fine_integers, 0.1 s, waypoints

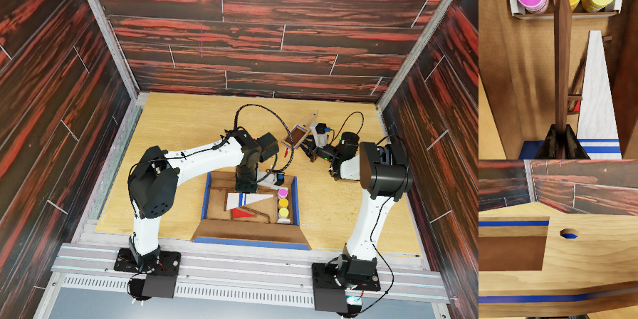R 466 -182 95, 57 80 -16, 81 -58 -1, 20. L 234 8 108, 0 -8 -100, -100 1 0, 8. Camera -159 16 883, 55 3 -84, 7 -100 1
46636,-18200,9513,-17980,-9153,-15280,1967,23371,769,10784,21748,-21908,867,830

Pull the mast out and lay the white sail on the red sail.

46661,-18247,9493,-17954,-9129,-15223,617,22404,1187,10353,22164,-22102,5,0
